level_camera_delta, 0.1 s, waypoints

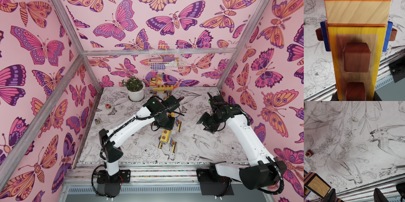R 288 699 356, -25 95 19, 74 31 -60, 48. L 80 663 331, 30 95 9, 90 -24 -37, 31. Camera 908, -1 79 62, 100 2 0

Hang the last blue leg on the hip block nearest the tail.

R532504486508488475501 L490524493512547516469
